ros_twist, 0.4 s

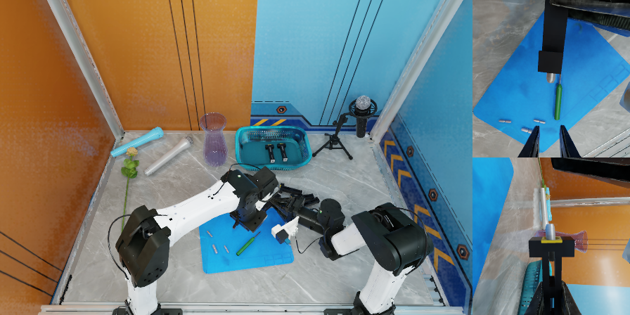R 327 -75 111, 53 84 -10, 8 7 99, 16. L 249 13 124, 13 -11 -99, -66 -75 0, 21. Camera -132 55 900, 64 0 -77, 0 -100 1

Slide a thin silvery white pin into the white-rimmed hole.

right_twist: {linear: {x: 0.046, y: -0.075, z: 0.001}, angular: {x: 0.26, y: 0.34, z: -0.24}}
right_gripper: {position: 0.000}
left_twist: {linear: {x: -0.016, y: 0.021, z: -0.010}, angular: {x: -0.03, y: 0.00, z: 0.32}}
left_gripper: {position: 0.022}
